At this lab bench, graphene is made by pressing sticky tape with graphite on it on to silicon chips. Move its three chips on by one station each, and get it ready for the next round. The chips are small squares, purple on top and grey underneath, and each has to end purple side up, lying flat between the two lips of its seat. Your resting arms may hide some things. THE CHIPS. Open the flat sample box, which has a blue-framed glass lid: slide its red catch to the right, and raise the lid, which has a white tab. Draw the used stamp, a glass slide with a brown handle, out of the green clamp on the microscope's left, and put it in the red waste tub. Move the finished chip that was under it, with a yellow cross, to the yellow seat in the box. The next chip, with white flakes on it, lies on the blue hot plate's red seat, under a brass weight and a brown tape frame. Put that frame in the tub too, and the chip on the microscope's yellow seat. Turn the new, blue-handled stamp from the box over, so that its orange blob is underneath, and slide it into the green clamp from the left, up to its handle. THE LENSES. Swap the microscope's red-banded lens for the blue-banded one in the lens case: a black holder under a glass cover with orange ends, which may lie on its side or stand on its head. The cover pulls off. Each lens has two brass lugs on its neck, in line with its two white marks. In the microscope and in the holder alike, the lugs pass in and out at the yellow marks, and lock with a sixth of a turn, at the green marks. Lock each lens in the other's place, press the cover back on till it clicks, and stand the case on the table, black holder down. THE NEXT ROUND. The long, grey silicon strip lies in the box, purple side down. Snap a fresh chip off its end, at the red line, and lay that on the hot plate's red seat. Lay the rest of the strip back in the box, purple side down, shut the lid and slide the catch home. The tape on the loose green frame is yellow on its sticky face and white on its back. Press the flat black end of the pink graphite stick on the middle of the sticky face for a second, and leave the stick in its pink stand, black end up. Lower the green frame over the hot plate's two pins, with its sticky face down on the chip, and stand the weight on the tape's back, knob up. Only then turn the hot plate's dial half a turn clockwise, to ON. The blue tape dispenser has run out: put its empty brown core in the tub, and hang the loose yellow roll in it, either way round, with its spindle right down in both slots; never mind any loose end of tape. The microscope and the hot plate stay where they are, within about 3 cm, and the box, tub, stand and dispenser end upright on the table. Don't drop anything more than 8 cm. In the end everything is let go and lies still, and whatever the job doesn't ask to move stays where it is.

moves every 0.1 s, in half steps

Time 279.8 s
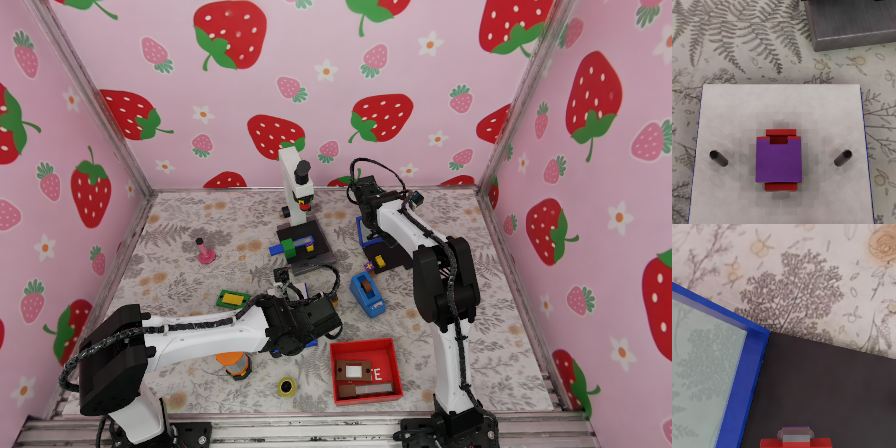C550 R541696409541581542559511420023 L470695351485571569598500522042

R521532474469526514490
R519528485471526515490
R520524481476520510490
R519524475476518508490
R517524475476518510490
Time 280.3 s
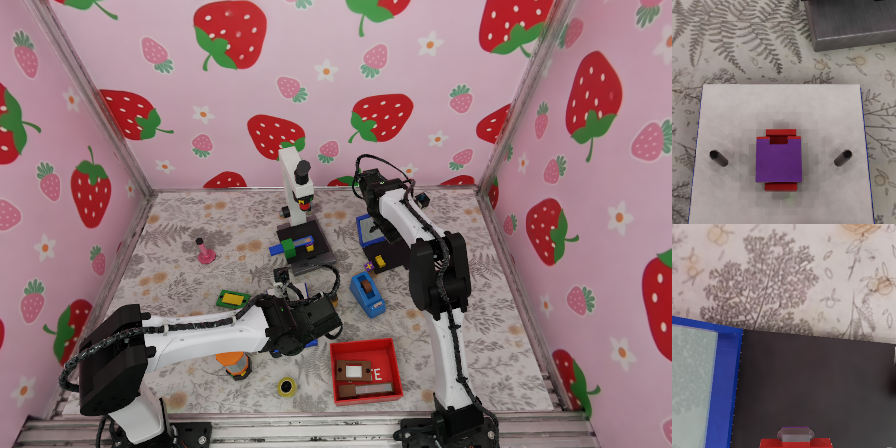C550 R543699411539588529547508412023 L470695351485571569598500522042

R517524485475520512490
R521526486475520512490
R520524479476516508490
R514520470479510504490
R508514469482506501490
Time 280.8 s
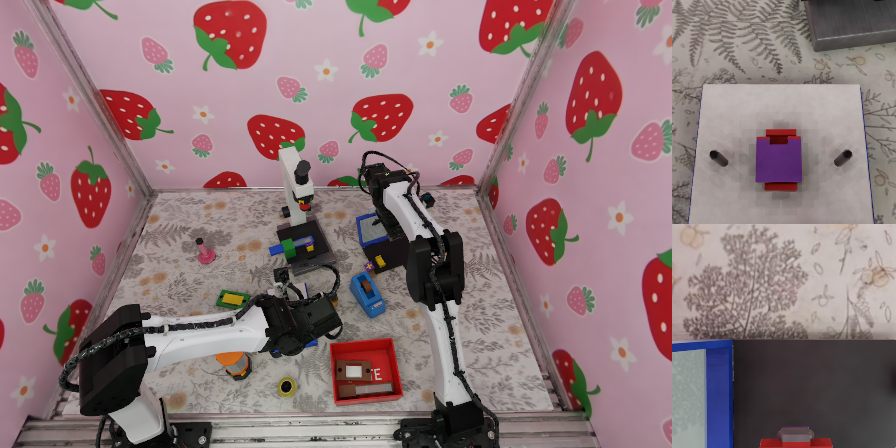C550 R544700412535592520539505408023 L470695351485571569598500522042

R507512473486502499490
R506510479488502498490
R508512481488502498490
R508512481488502498490
R507512483490502498490
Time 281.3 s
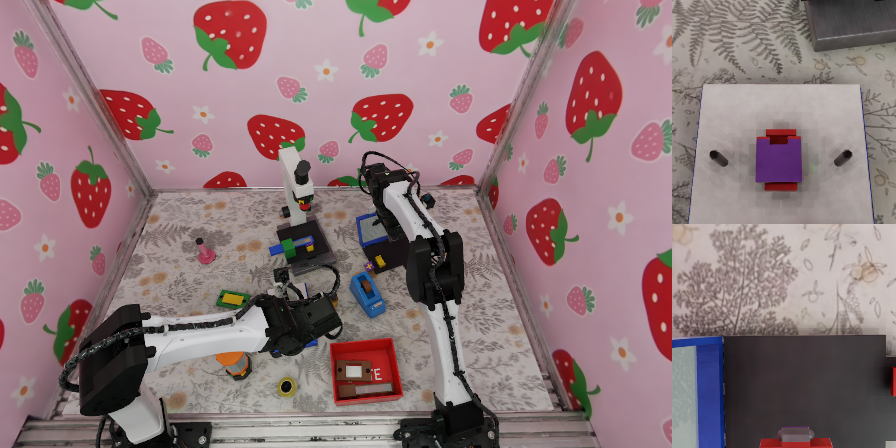C550 R545700411535592518538504408023 L470695351485571569598500522042

R505512483490500498490
R505512483490500498490
R507512483490500498490
R507512483490500498490
R505512483490500498490
R507512483490500498490
R507512483490500498490
R507512483490500498490
R505512483490500498490
R505512483490500498490
R505512483490500498490
R505512483490500498490
R505512483490500498490
R505512485490500498490
R507512487492500498490
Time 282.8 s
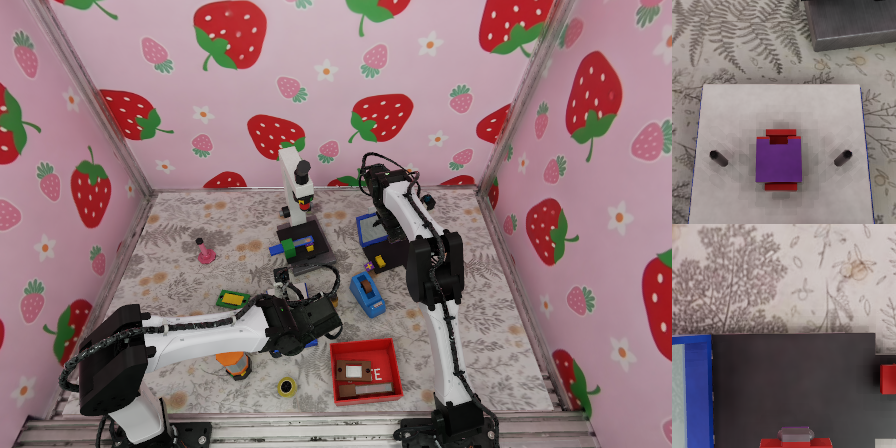C550 R545701410535592516538502407023 L470695351485571569598500522042

R503510493
R503508494
R503506496
R502506498
R502506498
R502506498
R502506498
R502530498
R502548498
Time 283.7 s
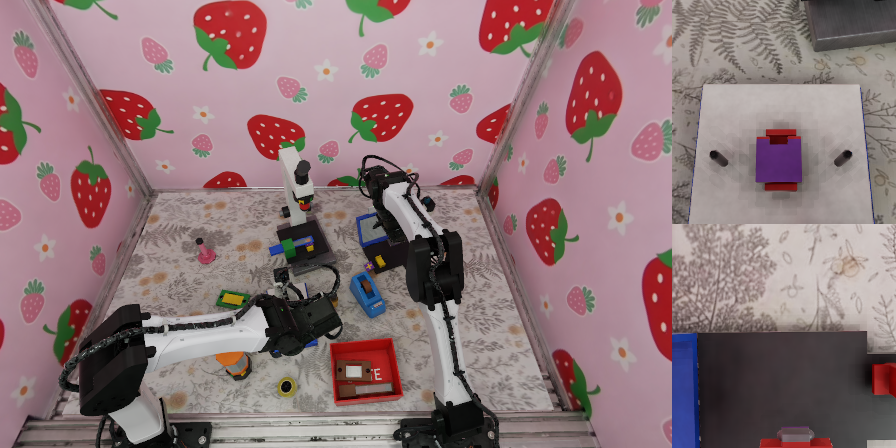C550 R545703408536592513538499407023 L470695351485571569598500522042

R502548500
R500538512
R498530520509502504490
R499530518508502502490
R499528516508500502490
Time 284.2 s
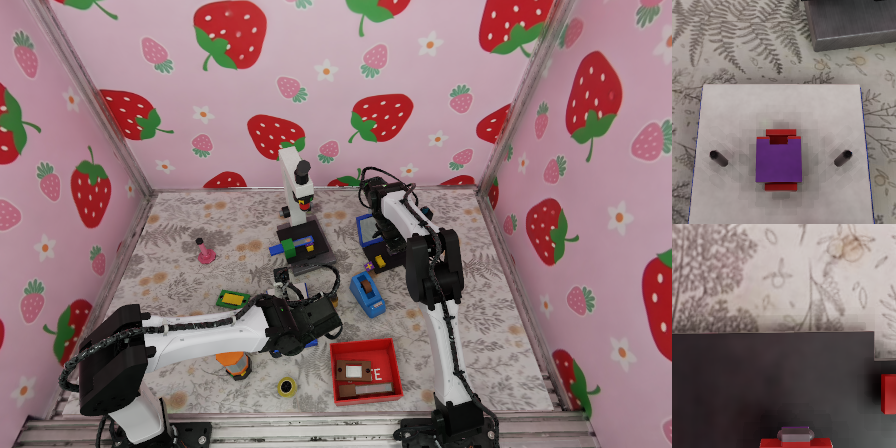C550 R545712408536593512538497407023 L470695351485571569598500522042

R499520514506500501490
R500518512506500501490
R499514514506500501490
R500514510
R500516510
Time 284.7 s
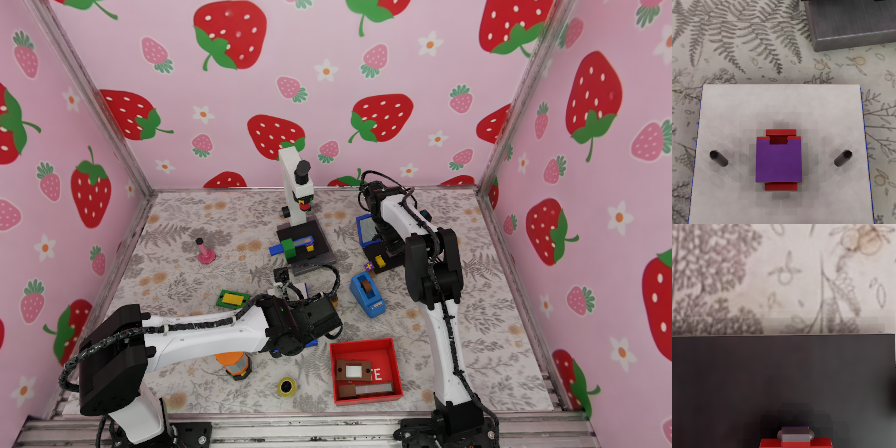C550 R545715408536593513538498407023 L470695351485571569598500522042

R500518508
R500518508
R500514508
R500508508
R500504508
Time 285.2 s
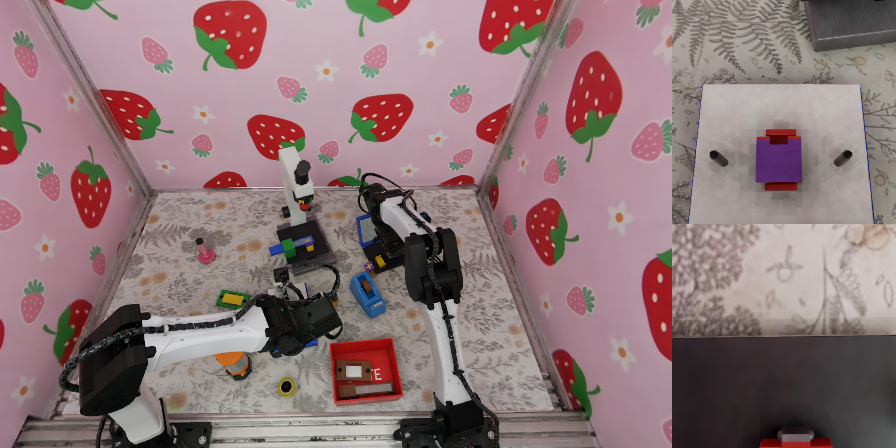C550 R545717408536593513538498407023 L470695351485571569598500522042

R500504508
R500504508
R500504508
R500504508
R500504508
R501504506
R501506506
R501504506
R501504506
R501504506
R501504506
R501504506
R501504506
R501504504
R502504502
